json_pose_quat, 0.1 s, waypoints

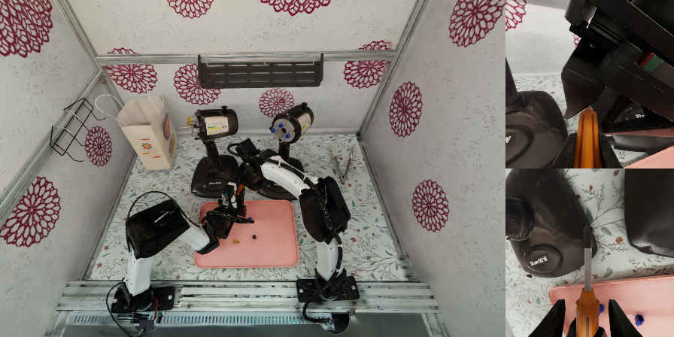R 372 -44 116, 30 31 -90, -36 -84 -41, 40. L 342 -28 108, 92 -38 -5, -37 -92 8, 19. Camera -159 -76 894, 61 0 -79, -5 -100 -3
{"right": {"position": [0.372, -0.044, 0.116], "rotation": [0.190, -0.952, 0.211, -0.115], "gripper": 0.040}, "left": {"position": [0.342, -0.028, 0.108], "rotation": [0.159, 0.717, -0.113, 0.669], "gripper": 0.019}}

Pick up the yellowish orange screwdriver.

{"right": {"position": [0.370, -0.049, 0.121], "rotation": [0.188, -0.953, 0.209, -0.116]}, "left": {"position": [0.338, -0.024, 0.109], "rotation": [0.165, 0.719, -0.125, 0.664], "gripper": 0.000}}
